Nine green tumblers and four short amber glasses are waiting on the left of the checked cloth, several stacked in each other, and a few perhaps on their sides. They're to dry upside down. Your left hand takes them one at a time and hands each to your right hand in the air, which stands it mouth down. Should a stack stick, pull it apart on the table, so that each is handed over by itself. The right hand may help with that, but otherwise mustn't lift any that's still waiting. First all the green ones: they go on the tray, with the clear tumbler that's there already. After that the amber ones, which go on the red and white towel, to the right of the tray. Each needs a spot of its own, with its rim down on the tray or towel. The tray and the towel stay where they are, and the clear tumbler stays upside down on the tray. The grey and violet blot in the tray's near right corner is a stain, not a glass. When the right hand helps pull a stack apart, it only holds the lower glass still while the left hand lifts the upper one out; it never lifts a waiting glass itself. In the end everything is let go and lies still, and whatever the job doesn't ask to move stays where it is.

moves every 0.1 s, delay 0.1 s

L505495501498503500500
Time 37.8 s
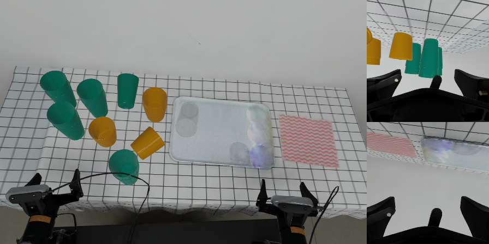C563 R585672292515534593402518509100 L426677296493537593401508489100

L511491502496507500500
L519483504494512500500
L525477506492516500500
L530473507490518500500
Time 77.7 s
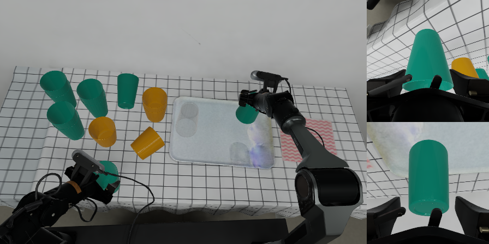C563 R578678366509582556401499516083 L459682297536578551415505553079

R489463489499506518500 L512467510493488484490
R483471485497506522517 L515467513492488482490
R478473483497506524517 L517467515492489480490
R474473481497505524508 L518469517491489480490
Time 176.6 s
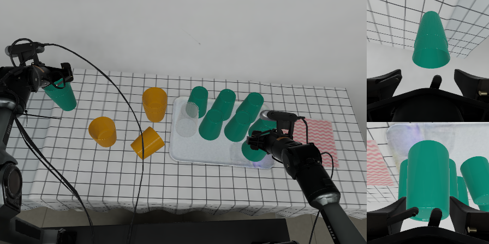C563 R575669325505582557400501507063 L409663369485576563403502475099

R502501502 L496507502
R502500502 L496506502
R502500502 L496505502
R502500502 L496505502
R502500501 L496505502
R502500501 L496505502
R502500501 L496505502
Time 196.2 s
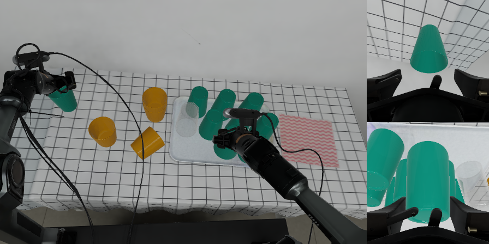C563 R551669326501583556400501501063 L409673367487582555404502474099

R502499503 L498504503
R502499503 L498503502
R502499503 L498503502
R502499503 L497503503
R502499503 L497503503
R502499502 L498503502
R501499502 L498503503
L498503503
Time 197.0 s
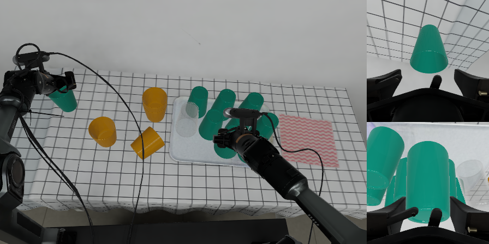C563 R551669326501582557400501501063 L409673367487582555404502474099

L498503503
L498503503
L498503503
L498503502
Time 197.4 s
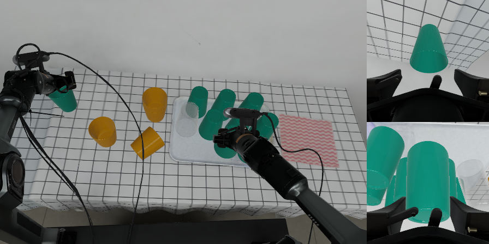C563 R551669327501582558400501501063 L409673367486582556403502474099

L499503501
hold
hold
hold
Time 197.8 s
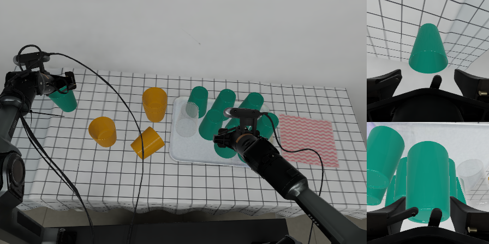C563 R551669327501582558400501501063 L408674368486582556403501474099

R501512502 L499510501
R501524503 L499520503
R501534504 L499527504
R501538504 L498529505499499500500
R500531504 L499524505
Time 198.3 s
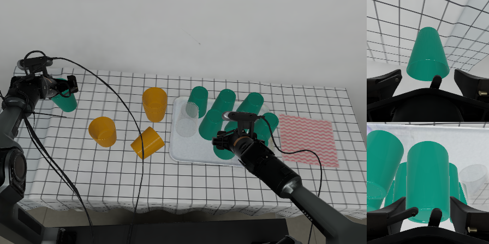C563 R552677328502582558400501501063 L408680368486582555403501474099

R500525503 L499519504
R500517502 L500512503
R500512501 L500508502
R500507500499500501522 L500504501501500500460
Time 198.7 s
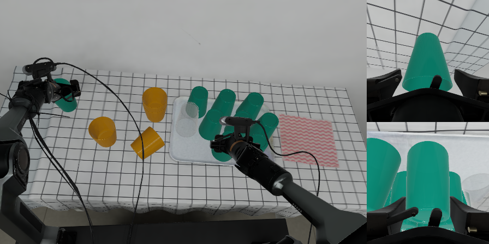C563 R552685329501581558400501501063 L408687369485582555404501473099

R501503499499500500522 L500501501501501500460
R501502498499500500517 L500500501500501500460
R501502498 L500500500500500500460
R501502498 L500500500500500500460
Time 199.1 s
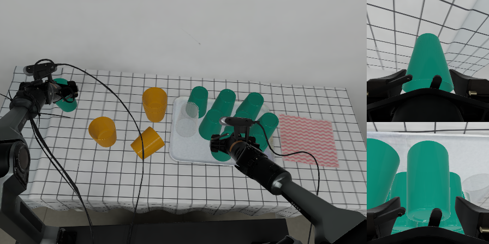C563 R552685329501581558400500501083 L408688369485582555404501474078

R501502497 L500500500500500500460
R501502497
R501490496 L500489500
R501477495 L500479501
R501463495499502503500 L505471499500499495490
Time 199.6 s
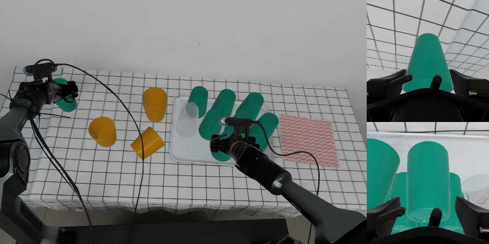C563 R551684329500582558400500501083 L408687369485583554404500473078

R500454495499504506500 L509464498501498489490
R497459495497506512500 L520462496502498483490
R493466495496507518500 L528464493502498479490
R489471496495507522500 L535467491502499477490
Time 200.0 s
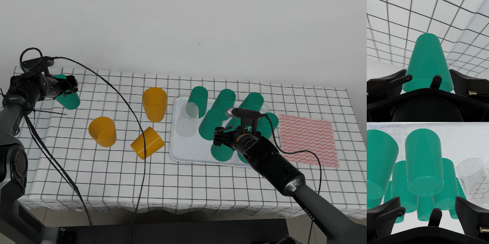C563 R550671329495582557401488507083 L414679368497585553405515471078

R486473497495506523500 L539469491502500477490
R489480498496504516500 L527476495502501484490
R487480499496503516516 L528476495502501484490
R485477499496504518516 L533474493503501482490
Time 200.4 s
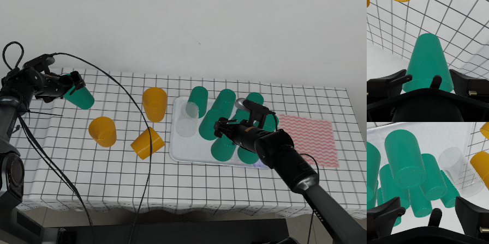C563 R547665329482582554406469515092 L424674365514584552411534469078

R487481499497503515508 L527476494503501486490
R486480500497503516500 L530476492502501484490
R484478501497503519500 L535477489501502482490
R486481500497502516500 L530482490500502485490
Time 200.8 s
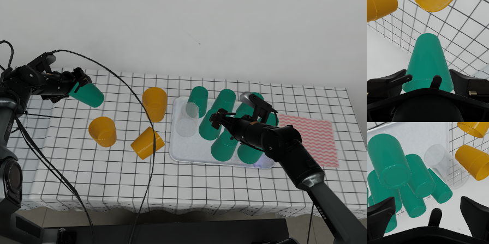C563 R544661330472579554413455521099 L431669364525581554418547468078

R484480501497501517500 L534480489500502483490
R483479501496502518500 L538477488501502481490
R485482501497501515500 L532480489501502484490
R484483502496501516500 L535478488501503483490
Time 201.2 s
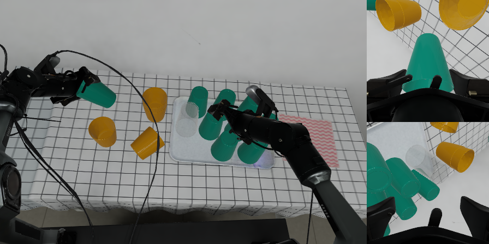C563 R539654332458573554426438527099 L442664360541575553429562467078

R483482503496502518500 L538476487500503482490
R485484502496501516500 L534478488500503485490
R484483503497501517500 L536476487500503483490
R483482504496501519500 L539474486500503481490
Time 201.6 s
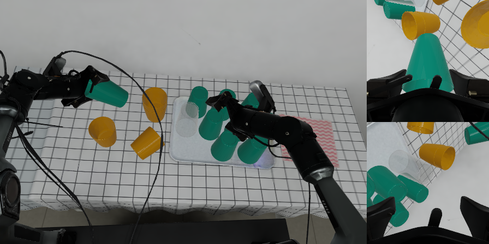C563 R535650334448567554439427532099 L450660358552568552439572467078

R485484503497501516500 L534477487500502483490
R484482503497501517500 L537475487499503482490
R483481503497501519500 L539473486499503480490
R485482503498500516500 L535475487499503482490
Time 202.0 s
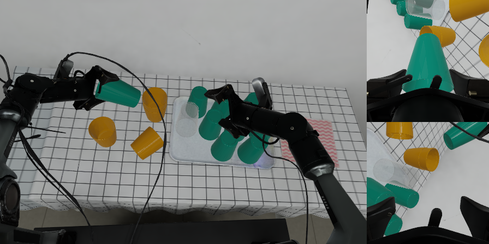C563 R531646336439558554456418537099 L461655354563559550452581465078

R484482503498500517500 L537473486499502482490
R483481503497501519500 L539470486499502480490
R485483502497501517500 L534472487499502483490
R484485502497501518500 L534470487499502482490
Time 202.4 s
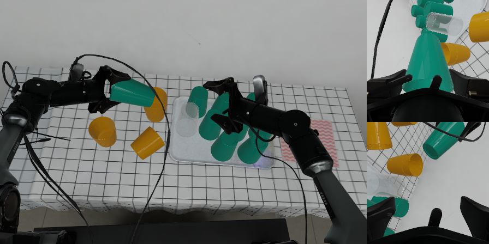C563 R527640338431547556473413540099 L472650351573549548467586462078

R485486503497501518500 L535470487499503481490
R486489502497501516500 L532471487499503482490
R487492501497501514500 L529472488499502484490
R487494500497501513500 L525474488499502486490
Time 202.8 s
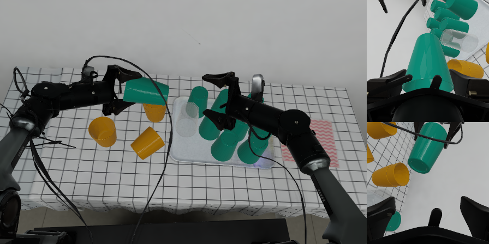C563 R524637340426537557489411543099 L481645348580538546481589459078

R488495499497501511500 L521475489500502487490
R488496498497500510500 L517477491501502489490
R490497498498499508500 L513480493501501491490
R489498498499499505500 L511482494501501492490
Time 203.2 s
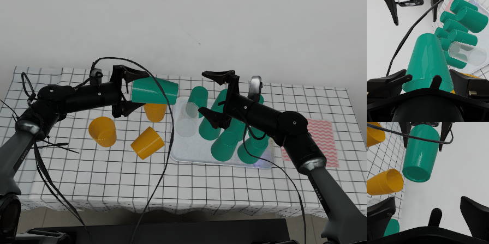C563 R522636341425531558500411546099 L486641346584532545489589457078

R487498497500499503500 L510483494501501493490
R486499497500498503500 L509483494501501493490
R486499497500498503500 L509482494502501493490
R486498497500498503500 L509482494502501493490
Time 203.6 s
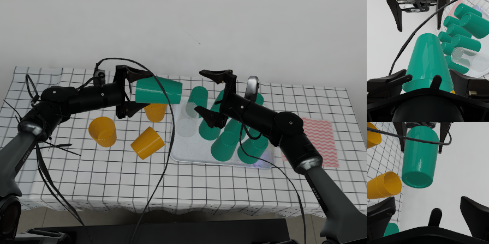C563 R520636341425529559502412547099 L489640345585529544493589455078

R488498497 L508483495502501494490
R491498497 L505485496502501495490
R493497497 L503486496502501496490
R494497496 L503487496502501497490
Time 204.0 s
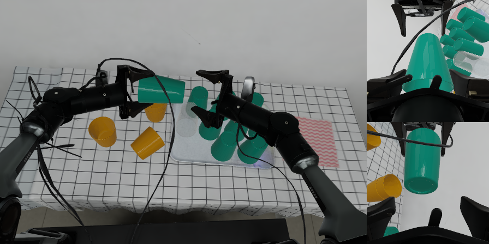C563 R518636342425529559503412547099 L490639345586527544496589455079

R494497496 L503487496502501497490
R494497496 L502487496502501497490
R494497496 L502487496503501497490
R494497496 L502487496503501497490
R495497497 L502487496503501497490
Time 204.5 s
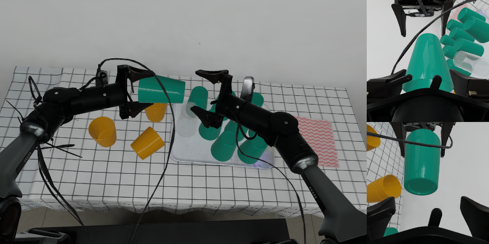C563 R517636341424528559503411546099 L490639345586527544496589455079

R497498498 L502487496503501497490
R498499498 L502487496503501497490
R498499498 L502487496503501497490
R498499498 L502487496503501497490
R499499498 L502487496503501498490
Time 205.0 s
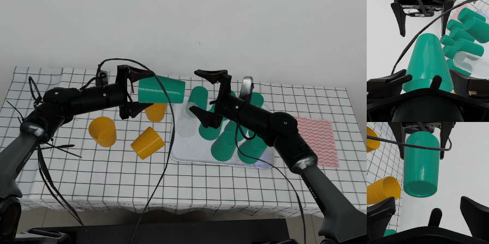C563 R517636341424528558503411546099 L490638345586526544497589455079

L502489497502501498490
L502493497
L502494498
L502494498
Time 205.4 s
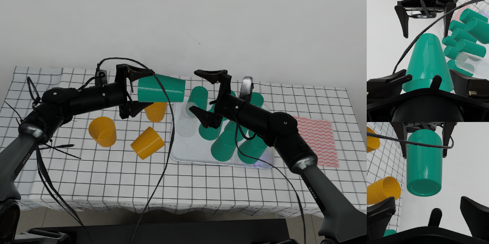C563 R517635341424528558503411546099 L490637344586525545497589455079

L502494498
L502494498
L502494498
L502495498
L502496499
L502496499
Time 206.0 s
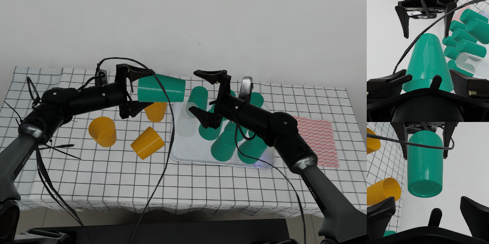C563 R516635341423528558503411546099 L490637344586524545498590456079

L501497499
L501497499
R488502502499499500500 L501497499
R477505504499498501500 L501497499
R471504506500498501494 L501497499
R471501509501500501494 L501497499
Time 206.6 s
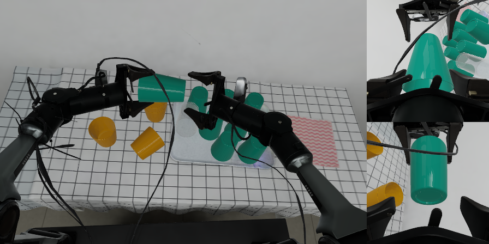C563 R510638340421528554502412548097 L490637344586524545498590456079

R478498508501501501490 L501497499
R485497508501502500493 L500498500
R493496507501502500460 L500498500
R497496506501502500460
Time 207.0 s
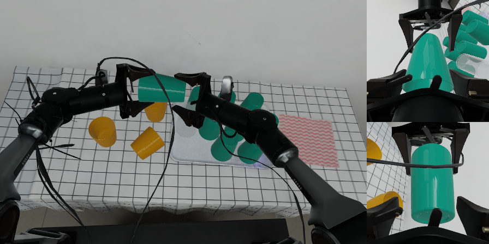C563 R504638341421527554502412548073 L491636344587524544497590456079

R499497505501502500460
R499501503500501499460
R499501503500501499460
R499501503500501499460
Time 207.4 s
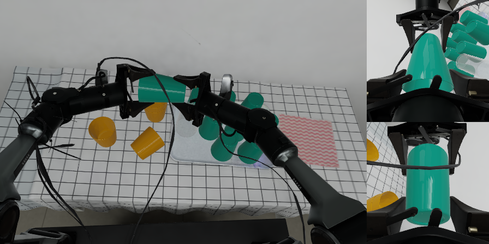C563 R504637342421527555503412547064 L491636344587524544497590456079

R499501503
R499501503
R499501503 L500499501501500500523
R499501503 L500500501501500500523
R499501503 L500500501500500500518
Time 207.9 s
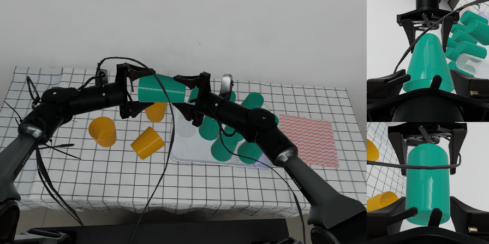C563 R504637342421527555503412547064 L491635344587523544499590457097

R500500503 L500503500
R500498503 L500505499
R500498503 L499505499
R500498502 L499506499
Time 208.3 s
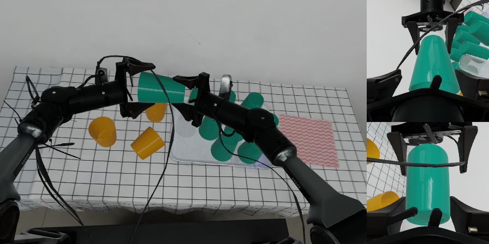C563 R504638342421528555502412548064 L491634344587522545499590457099

R511498502 L489506499
R522498501 L478506500
R526500499504499492490 L472508499501500508500
R526502496507497485490 L471511500502499514500
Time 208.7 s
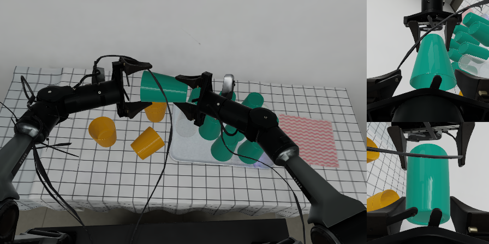C563 R508637343422528555502412547064 L486634344587522544499590457099

R522504491508495480490 L473513499503499520500
R519502489508494479490 L474515497503499523500
R517499488508494479490 L475519495503499525500
R517499488508494478490 L475521496503498525500
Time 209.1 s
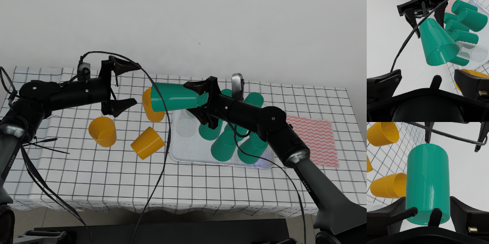C563 R513641340426542552480411542064 L480635343582534546483591462099

R516500488508494478490 L474523497503497526500
R515501488508494478490 L473523497503497526500
R513501488508494478490 L473523498503497526500
R512501488508494478490 L474524498503497526500
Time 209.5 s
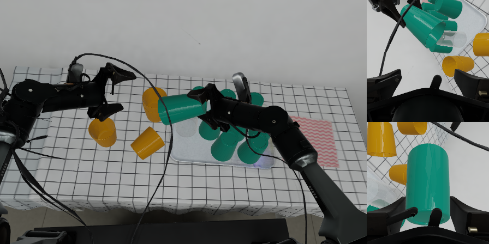C563 R519645335436559549451419533064 L472640340570554547458584466099

R511501488508494478490 L476525497504498526500
R511502489508494478490 L477525496504499525500
R510502490508494478490 L478527495503499525500
R510502491508494478490 L478530495502500525500
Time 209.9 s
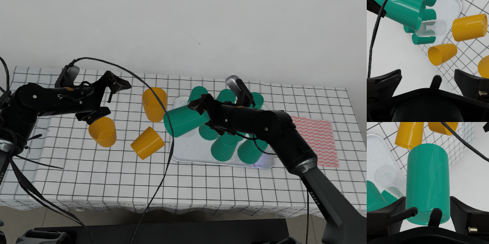C563 R522649331449572547428434524064 L466645338555567550437572471099

R510502492508495478490 L478532495502500526500
R509502493508495478490 L477532496503501526500
R508502495508495478490 L477531496504501525500
R508503497508495479490 L478530497504501525500
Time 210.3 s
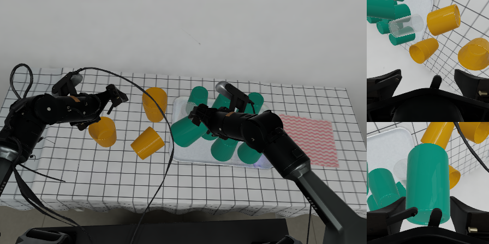C563 R524652328463580547414452515064 L462652335539577550422557473099

R506505499509495479490 L478530498504502525500
R505508501508495478490 L478529500504503525500
R503510503508496477490 L478529501504503525500
R503511504509496477490 L479529502504504525500
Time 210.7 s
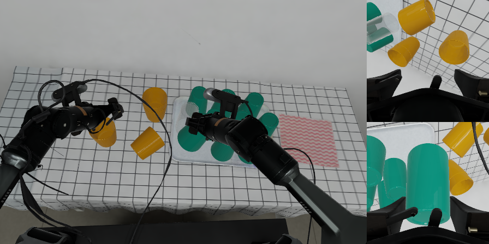C563 R526655326480584551403475505064 L456661333520583552410536477099

R503512506509497480490 L480531503504505525500
R503514507508497482490 L481532504504506525500
R503512505505498488490 L488525504502505517500
R504516504502499493490 L492523505501505513500
